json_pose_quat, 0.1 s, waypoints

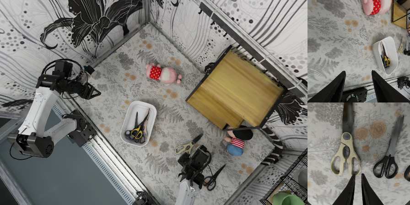R 320 -240 51, 18 1 -98, 7 -100 0, 16. L 198 354 163, 45 -32 -83, 14 -90 42, 58. Camera 272 -18 997, 13 14 -98, 74 -68 0
{"right": {"position": [0.320, -0.240, 0.051], "rotation": [0.003, -0.995, -0.035, -0.089], "gripper": 0.016}, "left": {"position": [0.198, 0.354, 0.163], "rotation": [0.197, 0.950, 0.116, 0.215], "gripper": 0.058}}

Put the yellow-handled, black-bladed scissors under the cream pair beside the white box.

{"right": {"position": [0.320, -0.240, 0.101], "rotation": [-0.003, -0.997, -0.029, -0.069]}, "left": {"position": [0.199, 0.355, 0.162], "rotation": [0.201, 0.949, 0.117, 0.212], "gripper": 0.059}}
